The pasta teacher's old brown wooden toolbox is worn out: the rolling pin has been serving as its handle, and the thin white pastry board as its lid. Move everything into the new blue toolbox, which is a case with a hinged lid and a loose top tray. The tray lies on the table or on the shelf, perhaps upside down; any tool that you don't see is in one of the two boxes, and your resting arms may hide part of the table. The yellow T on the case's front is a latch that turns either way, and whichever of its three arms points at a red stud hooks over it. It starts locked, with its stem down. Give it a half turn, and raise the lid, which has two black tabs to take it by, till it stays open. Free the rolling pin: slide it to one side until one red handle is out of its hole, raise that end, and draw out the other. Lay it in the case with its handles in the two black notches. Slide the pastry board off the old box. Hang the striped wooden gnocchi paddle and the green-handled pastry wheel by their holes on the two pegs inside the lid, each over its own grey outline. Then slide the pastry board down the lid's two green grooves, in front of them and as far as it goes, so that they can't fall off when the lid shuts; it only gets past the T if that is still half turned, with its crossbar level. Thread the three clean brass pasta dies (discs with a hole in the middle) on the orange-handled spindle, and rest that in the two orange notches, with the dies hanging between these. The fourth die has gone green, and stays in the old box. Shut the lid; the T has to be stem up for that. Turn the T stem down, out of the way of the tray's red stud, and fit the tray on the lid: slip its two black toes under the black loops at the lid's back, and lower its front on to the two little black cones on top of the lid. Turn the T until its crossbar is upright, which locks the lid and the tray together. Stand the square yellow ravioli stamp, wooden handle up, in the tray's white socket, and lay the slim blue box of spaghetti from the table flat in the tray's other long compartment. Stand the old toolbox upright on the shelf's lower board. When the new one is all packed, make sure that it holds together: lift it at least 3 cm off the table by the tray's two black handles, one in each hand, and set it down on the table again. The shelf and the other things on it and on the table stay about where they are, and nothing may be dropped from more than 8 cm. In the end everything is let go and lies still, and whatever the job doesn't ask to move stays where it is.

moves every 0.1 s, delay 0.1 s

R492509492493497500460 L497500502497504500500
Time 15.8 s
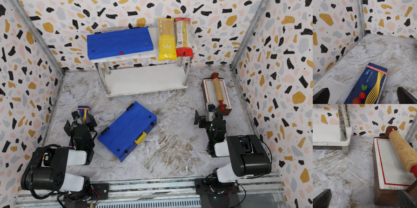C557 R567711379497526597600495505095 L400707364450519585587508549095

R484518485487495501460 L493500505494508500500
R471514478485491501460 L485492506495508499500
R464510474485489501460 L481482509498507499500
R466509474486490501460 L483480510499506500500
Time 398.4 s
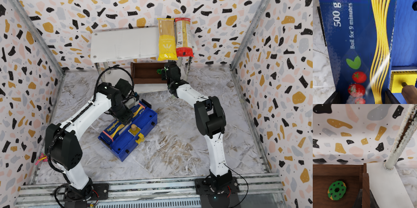C557 R521698442499540592600500501006 L462703358510599509578498437056

L498501498503499498490
L497503497503499499490
L496504496
L496504496
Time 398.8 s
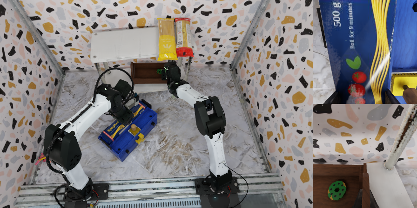C557 R521698442499540592600500501006 L462704358512599511578498437056

L496503496
L496502496
L496502496
L497501496
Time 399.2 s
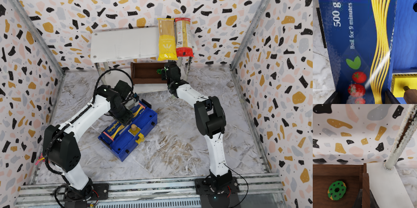C557 R521698442499540592600500501006 L462704358512599512578498437056

L497501496
L497501497
L498501498
hold
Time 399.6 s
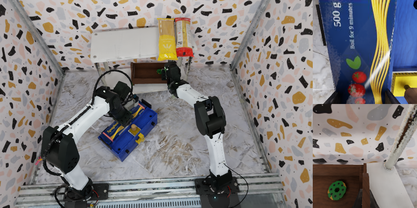C557 R521698442499540592600500501006 L462704357512598513578499437056

hold
hold
R501498495498500499527 L497495496497499501519
R501495491498501499527 L495488492496499502519
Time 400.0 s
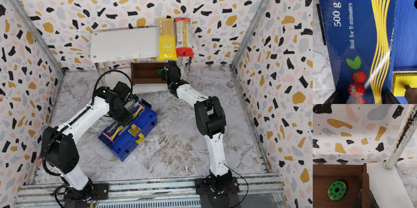C557 R521698442499541591600501501009 L461704357512598513578499437057

R500489485499500499520 L495478492495499502516
R498478481503500499500 L494474493495498503500
R498478472502499498500 L494471494496494502500
R498478465502499497500 L493473493496489502500
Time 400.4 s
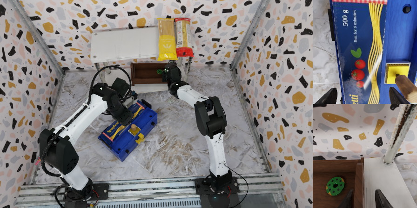C557 R522701440499543590600503499032 L461696356513598513579498439073

R496480459500497495500 L490483487496482502500
R494483455499496494500 L488490484496477502500
R492487452495492493500 L487495481496474502500
R490492449492489492500 L486500481495472502500
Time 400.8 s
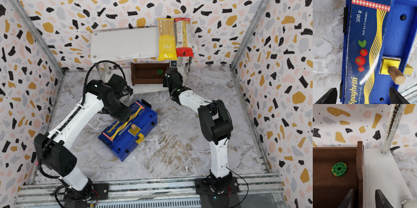C557 R522700427499545589600502501032 L459688354512598516590496456073

R491492461493490492500 L490506485495479503500
R489495460490487491500 L490507485494479503500
R486483461491484492500 L490506483495478503500
R482469458492481493500 L489505479495475503500
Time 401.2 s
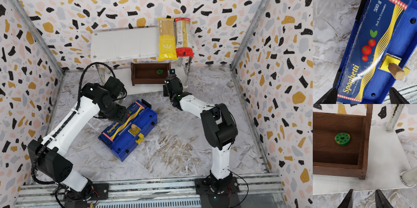C557 R522708416496559581600496507032 L457687350510598517597495476073

R478460457493479494500 L488503477495474503500
R474458457493479494500 L487503478495473502500
R473462457492478493500 L486505479494473503500
R471461460492478494500 L486506478494472503500
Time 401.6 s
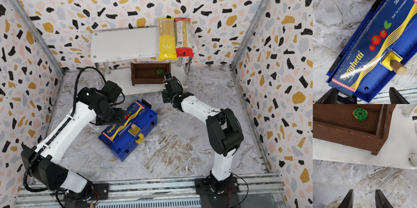C557 R518708403489572569597493523032 L454686344507598517600493501073

R470457463493478495500 L486505478494473504500
R469452464493477496500 L486504477494472504500
R468451464493477496500 L485504478494472504500
R467451465493476496500 L485505477494472504500
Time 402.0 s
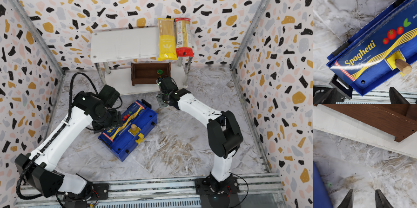C557 R510705392484582555591492540032 L452685339504599516595491529073

R467456466492476496500 L485505477494473504500
R469464468492475495500 L485504477494473504500
R472472470491476495500 L485504478494474504500
R482479475493480496500 L488505483494481505500
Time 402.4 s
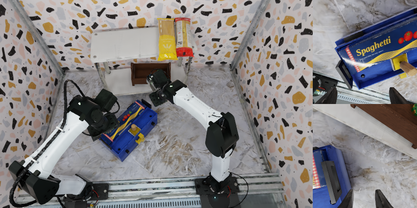C557 R500695385477588542582494556032 L449684333502599515584490554073

R483478479495480497500 L488505483494481505500
R483476482496480498500 L488505484494481505500
R483475486499482500500 L489506485494484505500
R483479489500483501500 L489509485494486506500
